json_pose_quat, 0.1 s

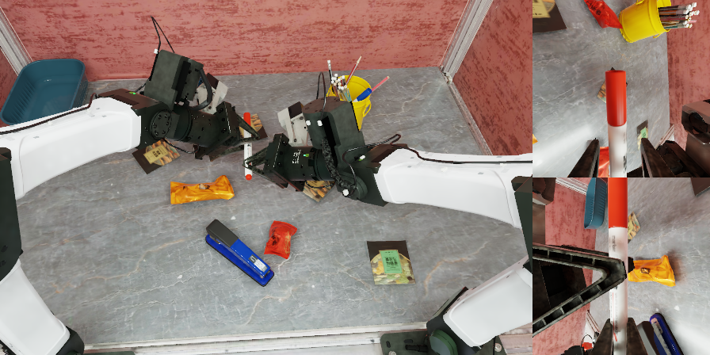R 306 -3 156, 40 79 -47, 9 -55 -83, 13. L 358 4 163, 27 -72 -64, -11 -68 72, 38. Camera -121 -1 697, 59 -4 -81, -7 -100 0
{"right": {"position": [0.306, -0.003, 0.156], "rotation": [0.473, -0.856, 0.057, -0.201], "gripper": 0.013}, "left": {"position": [0.358, 0.004, 0.163], "rotation": [0.398, 0.905, 0.006, 0.149], "gripper": 0.038}}

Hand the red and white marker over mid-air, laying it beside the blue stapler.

{"right": {"gripper": 0.000}, "left": {"position": [0.362, 0.006, 0.163], "rotation": [0.394, 0.906, 0.015, 0.156]}}
